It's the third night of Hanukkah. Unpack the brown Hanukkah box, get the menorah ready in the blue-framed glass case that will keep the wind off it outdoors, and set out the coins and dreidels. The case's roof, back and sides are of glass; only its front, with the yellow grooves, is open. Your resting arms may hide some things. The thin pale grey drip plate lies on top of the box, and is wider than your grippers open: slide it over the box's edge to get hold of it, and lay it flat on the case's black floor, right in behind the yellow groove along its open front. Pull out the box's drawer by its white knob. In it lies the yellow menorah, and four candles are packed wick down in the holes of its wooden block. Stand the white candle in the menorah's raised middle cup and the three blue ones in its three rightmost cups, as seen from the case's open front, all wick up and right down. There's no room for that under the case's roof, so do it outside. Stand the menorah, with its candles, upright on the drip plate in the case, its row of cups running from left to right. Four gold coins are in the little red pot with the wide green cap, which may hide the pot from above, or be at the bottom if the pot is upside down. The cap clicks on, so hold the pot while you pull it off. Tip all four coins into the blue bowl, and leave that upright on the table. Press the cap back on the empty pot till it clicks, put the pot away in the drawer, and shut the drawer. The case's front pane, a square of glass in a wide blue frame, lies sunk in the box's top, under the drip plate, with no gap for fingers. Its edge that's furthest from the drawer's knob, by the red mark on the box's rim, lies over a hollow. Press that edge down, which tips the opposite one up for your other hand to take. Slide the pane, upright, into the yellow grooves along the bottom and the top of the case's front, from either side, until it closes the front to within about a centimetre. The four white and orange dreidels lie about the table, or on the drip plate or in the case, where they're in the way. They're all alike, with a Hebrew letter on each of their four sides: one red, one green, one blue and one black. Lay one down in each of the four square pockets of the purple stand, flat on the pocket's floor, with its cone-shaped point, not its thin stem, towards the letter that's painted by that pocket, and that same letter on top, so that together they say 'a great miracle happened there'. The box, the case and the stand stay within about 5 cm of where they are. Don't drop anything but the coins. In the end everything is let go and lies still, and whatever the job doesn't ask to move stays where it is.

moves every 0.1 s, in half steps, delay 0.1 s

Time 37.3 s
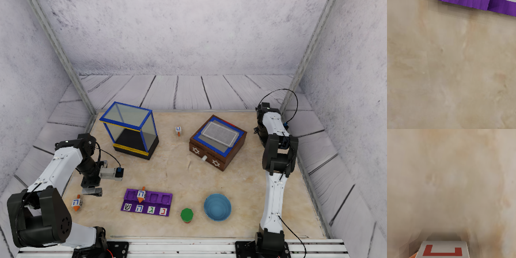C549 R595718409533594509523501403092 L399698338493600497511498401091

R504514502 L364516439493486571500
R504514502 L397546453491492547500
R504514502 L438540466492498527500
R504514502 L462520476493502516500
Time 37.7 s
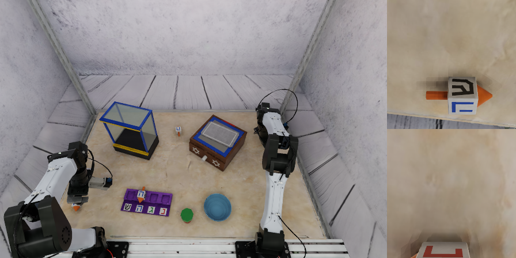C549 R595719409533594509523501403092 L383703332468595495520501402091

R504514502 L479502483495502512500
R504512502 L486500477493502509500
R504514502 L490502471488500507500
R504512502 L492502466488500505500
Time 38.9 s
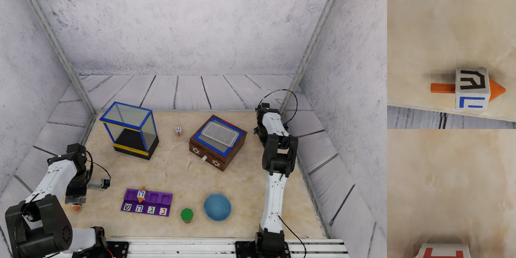C549 R595719409533594509523501403092 L381703333464593496519503402091

R504508502 L501500478492502501500
R504506502 L501498482494502500500
R504504502 L501496482
L501496482
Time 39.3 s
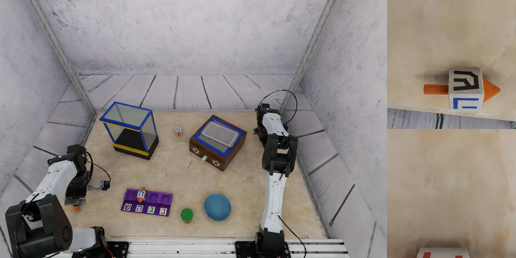C549 R596721409533594508524500403092 L381704332463593495518502402091

R502498502 L501498482
L501498482
L501498482
L501498482
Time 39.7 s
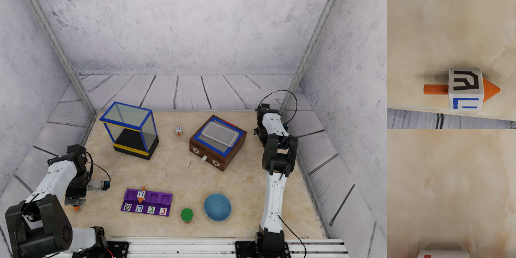C549 R596721409533594508524500403092 L381704332463593495518502402091

L501496482
L501496484
L501496490
L499498492
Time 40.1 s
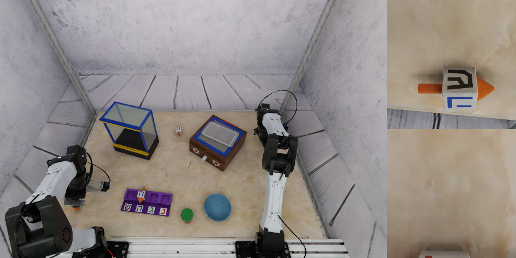C549 R596721409533594508524500403092 L381703331463593494518501402091

R500498500500500500474 L500498494
R500498500500500500474 L500498494
R500498500500500500486 L500498494
R500498500500500500495 L500498494
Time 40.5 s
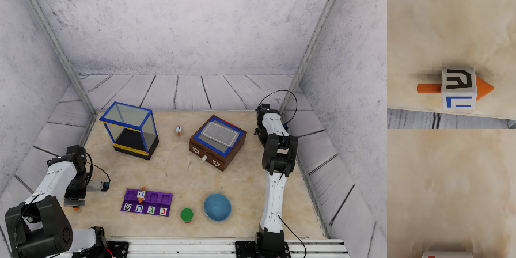C549 R596721409533594508524500403072 L381703331463593494518501402091

R500498502500500500495 L500498494
R500496502500500500495 L500498494
R500498502502500500505 L502498496
hold
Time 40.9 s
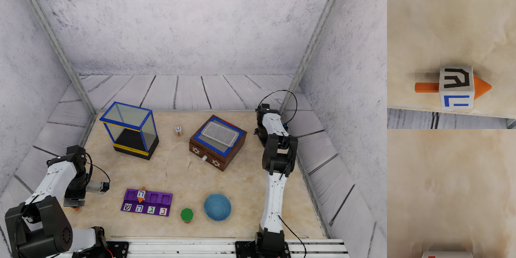C549 R596721409533594508524500403072 L381703330463593493518500402091

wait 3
R498464498
R498430498
R475402488500486502500
R452380475502472504500
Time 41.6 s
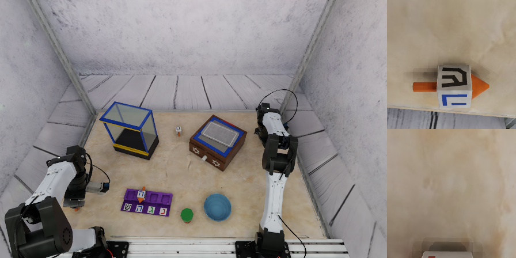C549 R596716410533594509524500403072 L381703330463593493518500402091

R418380447500452506500
R386372437503436508500
R362376439507424512500
R354386447511418513500
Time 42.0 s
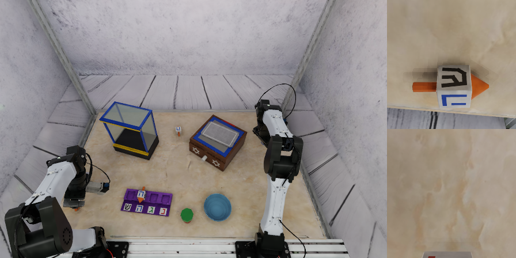C549 R584702398529595512548496412072 L381703330463593493518500402091

R354410443509416515500
R356424441507414516500
R352436438505412518500
R348440436507410518500
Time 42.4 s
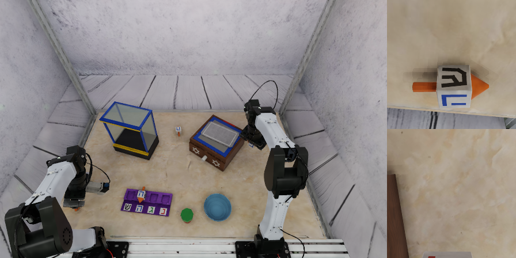C549 R564692386518596521579499439072 L381703330463593493518500402091

R343448432507408520500
R343456428507408520500
R341466426505406520500
R343472424505408520500
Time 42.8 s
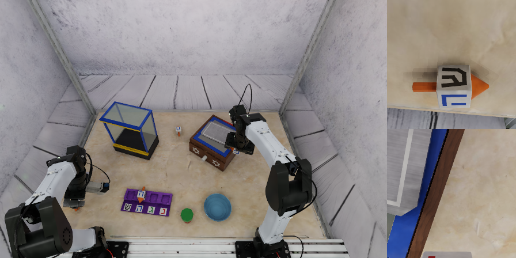C549 R542689374502597524598503480072 L381703330463593493518500402091

R341480422505408522500
R342484420505408522500
R342488418506408524500
R342488418504410524500
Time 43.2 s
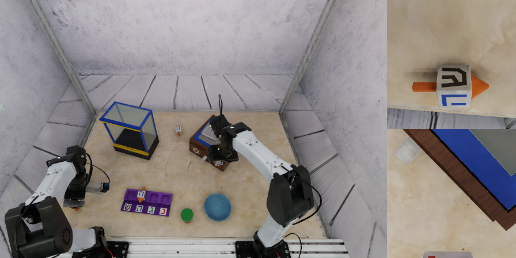C549 R520690360488597519597507525072 L381703330463593493518500402091

R342492416504410526500
R342494416504410526500
R344504414500410526500
R344510412498410524500
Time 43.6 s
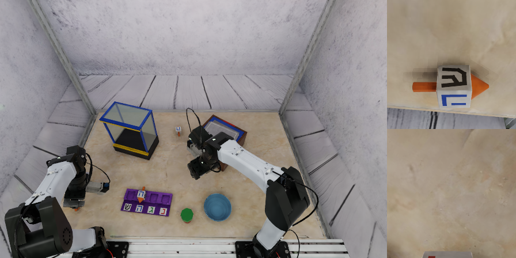C549 R499692347475596511575512565072 L381703330463593493518500402091

R342516410495410522500
R338506410498410524500
R338498418498412526500
R345496424498416528500
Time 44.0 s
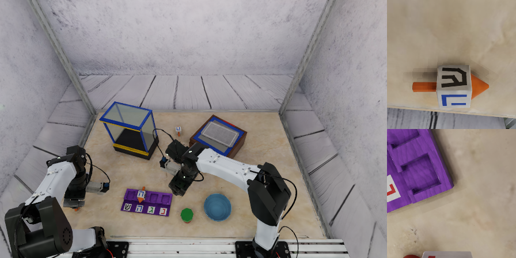C549 R479699334471595496540516590072 L381703330463593493518500402091

R375516456496440524500
R403534484495460520500
R438522496493478516500
R456498495495486516500
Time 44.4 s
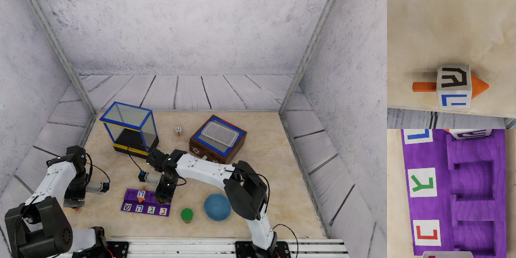C549 R466707330470595488517518597072 L381703330463593493518500402091

R463474492495490516500
R465464492495492518500
R467466490495494516500
R471472488493494514500
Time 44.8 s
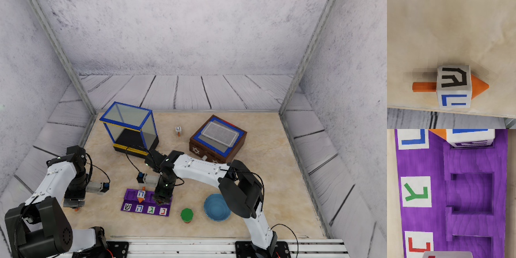C549 R465708331469594488515518597072 L381703330463593493518500402091

R473472488493494514500
R473472488493496514500
R473472488493496514500
R473472488493496514500
R473472488493496514500
R473472488493496514500
R473472488493496514500
R475474490495496512500
R482480493495498510500
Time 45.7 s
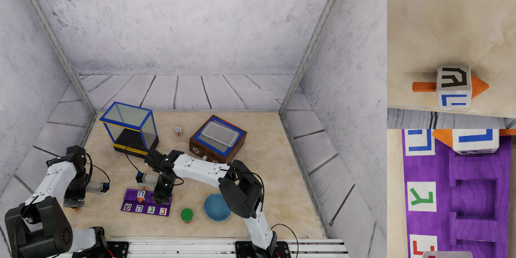C549 R463706330466593486513520597072 L381703330463593493518500402091

R490488495496498506500
R496494494
R496494496
R498494498
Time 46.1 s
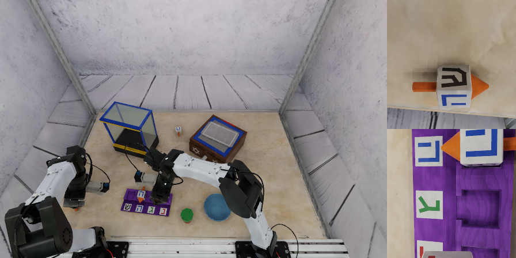C549 R462705330464592485512521597072 L381703330463593493518500402091

R498494498
R498494498
R498494496
R498494496
R498496498
R498496498
R488510503498500502500
R478522507496500502500
R473534510494500502500
R473546510492500501500
R478544507492500501500
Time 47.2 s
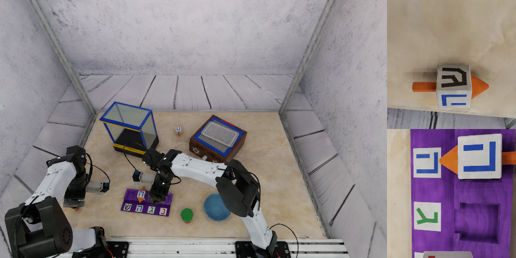C549 R458708331463591483511523597072 L381703330463593493518500402091

R480538507
R480528507
R483526509
R488520507
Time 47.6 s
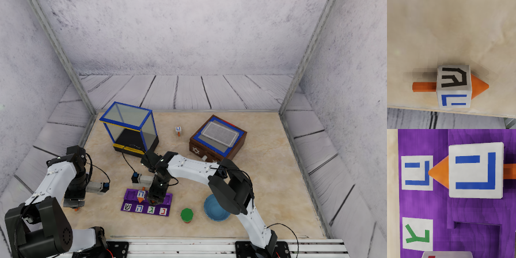C549 R456713332463591481511524596072 L381703330463593493518500402091

R492516505
R496512502
R496510502
R498510500
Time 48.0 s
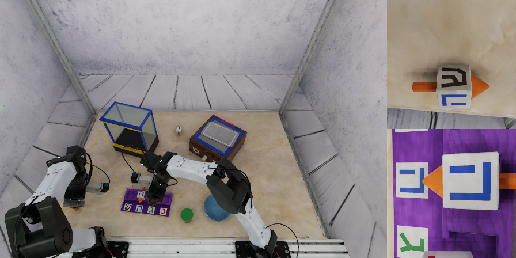C549 R455713332462591481511524596072 L381703330463593493518500402091

R500510500
R500510500
R500510500
R500512500
R500512500
R500510500
R500510500
R500508500
R500508500
R500508500
R500508500
R500508500
R500508500
R502504500
R500502502
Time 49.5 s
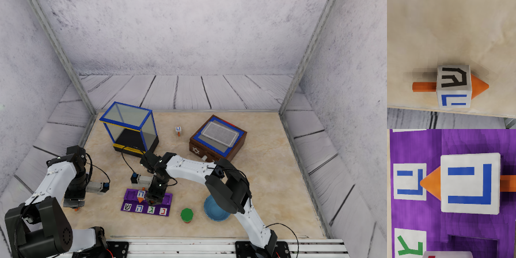C549 R455715332463591481511525596072 L381703330463593493518500402091

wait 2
R498506502
R496512504
R494516506
R492520507
R496518502
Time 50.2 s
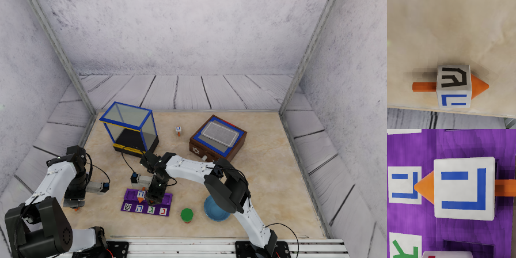C549 R454716333462591481511525596072 L381703330463593493518500402091

R498510500
R500504506502500500500
R503504510504500498500
R503502516506500498500
R503502520508500497500
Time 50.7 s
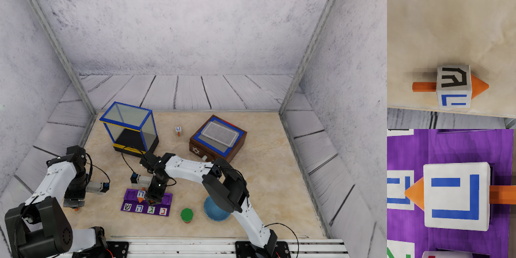C549 R454717334462590481511525596072 L381703330463593493518500402091

R505502516508500497500
R505502514508498497500
R505502512508498497500
R505502510508498497500
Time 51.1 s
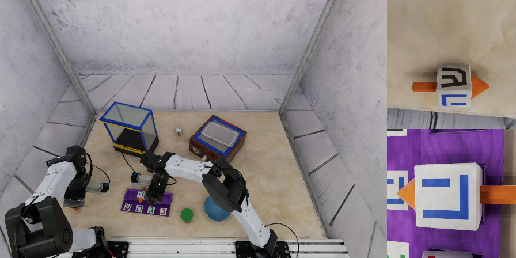C549 R454717334462591481511525596072 L381703330463593493518500402091

R503502510508500497500
R505502510506500498500
R505502510506500498500
R505502510506500498500
R503502510506500498500
R503502508506500498500
R503502508506500498500
R502502506
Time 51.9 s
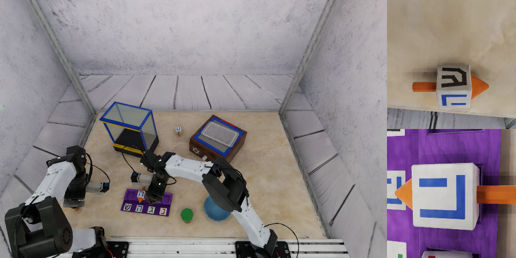C549 R454717335462591482511524596072 L381703330463593493518500402091

R502502506
R502502506
R502502506
R502502504
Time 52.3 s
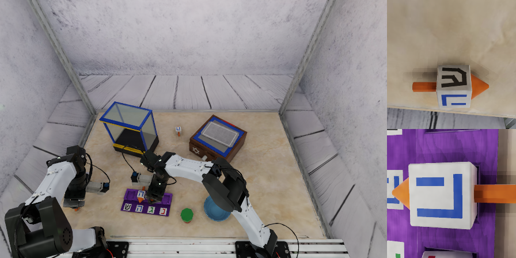C549 R454717335463591483511523597072 L381703330463593493518500402091

hold
hold
hold
hold
R500498498500500500514 L488522501
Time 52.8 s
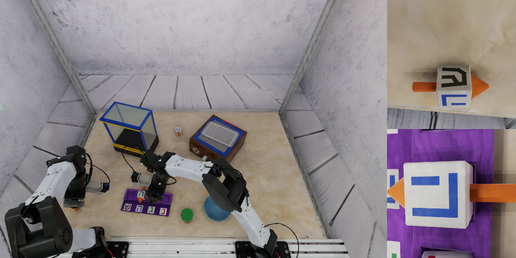C549 R454718336463591483511522597072 L381703330463593493518500402091

R500494498500500500511 L478542499
R500496498500500500506 L474550502
R502494498 L476548506
R504488498 L481538513
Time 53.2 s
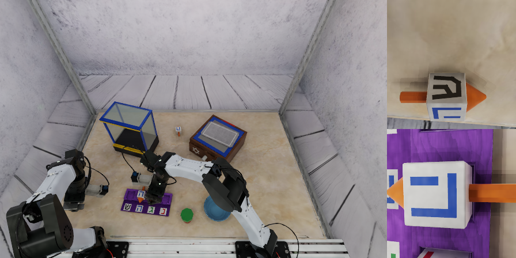C549 R454718336463591484511522597082 L378709328464593491520499402091

R504482500 L483532513
R510460499 L487530511
R514440501 L486530507
R522420503 L488530505
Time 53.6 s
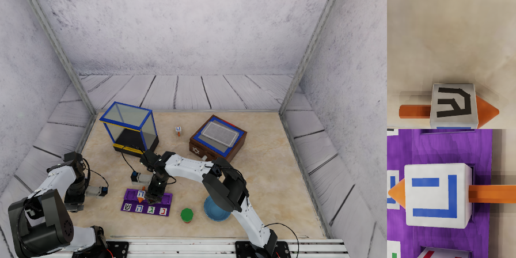C549 R454716336463592484511522597082 L376713329463593493519500402091

R528402504 L488530505
R526414500 L490530505
R520434495 L490530505
R515458489 L490530505
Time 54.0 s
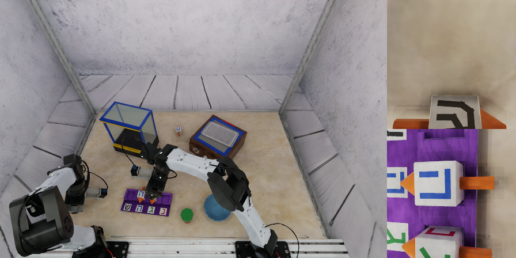C549 R456707338462591485511521597082 L375716329463592493519500402091

R513472487 L490530505
R511472489 L494524504
R507472491 L496516504
R507472491 L498512504
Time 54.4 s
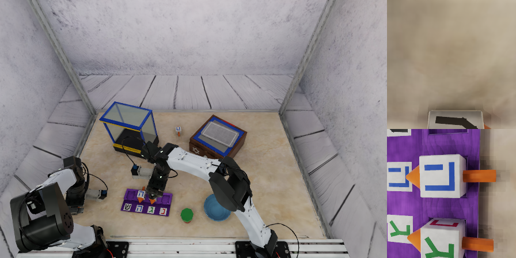C549 R457707338464592484512522597082 L374718329462592493519500402091

R505472492 L498510504
R505472492 L500510502
R505472492 L502510500
R505472492 L502510500
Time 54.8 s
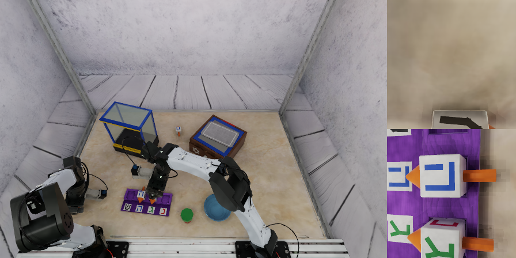C549 R457707338464592484512522597082 L373718329462592494519501402091

R507472491 L502510500
R506472494 L500510500
R504474494 L502512500
R502484494 L502510500
R502488496 L502508500
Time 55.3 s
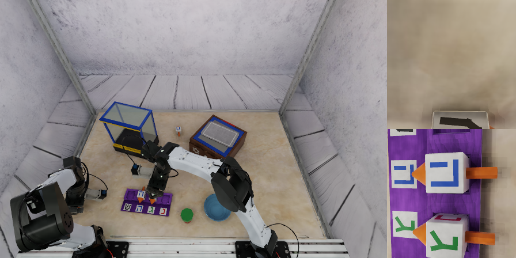C549 R457705337464592484512522597082 L373719329462592494519501402091

R502488496 L502508500
R502488496 L500508500
R502488496 L500508500
R502488496 L502508500
R500488496 L502508500
R500490496 L502508500
R500494496 L502508500
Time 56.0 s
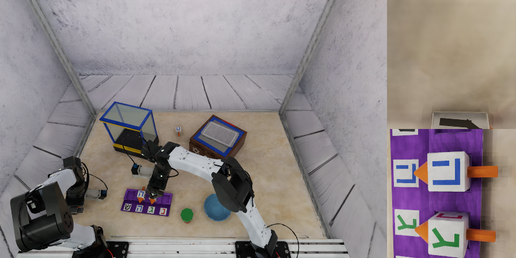C549 R457704337463592484511521597082 L373719329462592494518501402091

L502508500
L502506500
hold
hold
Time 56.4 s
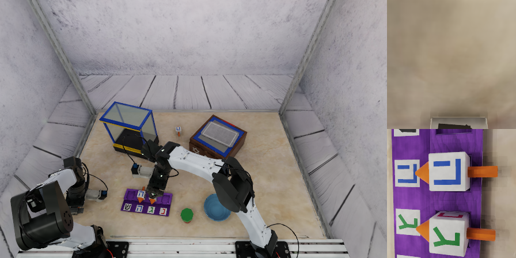C549 R458704337463592484511521597082 L373720329462592493518500402091

hold
L500502500500500500474
L500502500500500500474
L500500500500500500486
